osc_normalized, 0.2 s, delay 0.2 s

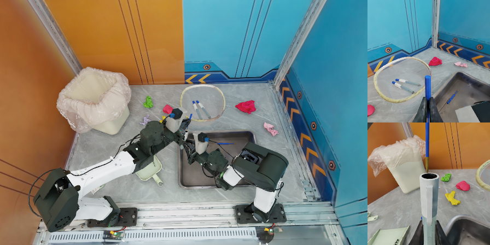R 281 -3 139, 73 69 -3, 65 -70 -30, 14. L 306 -17 264, 68 -71 -19, -73 -69 0, 5. Camera -120 -8 912, 55 1 -84, -2 -100 -2

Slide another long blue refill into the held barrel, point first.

[0.000, 0.000, 0.000, 0.000, 0.000, 0.000, 1.00, 0.002, 0.005, -0.022, -0.003, 0.008, 0.000, 1.00]
